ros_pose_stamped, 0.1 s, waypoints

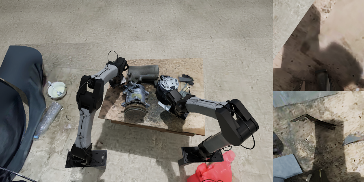R 241 -219 14, 23 -16 -96, -60 -80 -1, 3. L 457 160 14, 18 9 -98, 45 -89 0, 34. Camera -122 48 901, 51 -2 -86, -4 -100 0
right_pose: {position: {x: 0.2410, y: -0.2193, z: 0.0141}, orientation: {x: 0.938, y: -0.316, z: 0.138, w: 0.040}}
right_gripper: {position: 0.0032}
left_pose: {position: {x: 0.4568, y: 0.1601, z: 0.0139}, orientation: {x: -0.968, y: -0.230, z: -0.098, w: 0.024}}
left_gripper: {position: 0.0341}

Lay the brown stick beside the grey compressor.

right_pose: {position: {x: 0.2410, y: -0.2193, z: 0.0141}, orientation: {x: 0.936, y: -0.321, z: 0.141, w: 0.045}}
right_gripper: {position: 0.0011}
left_pose: {position: {x: 0.4569, y: 0.1599, z: 0.0139}, orientation: {x: -0.968, y: -0.230, z: -0.098, w: 0.024}}
left_gripper: {position: 0.0196}
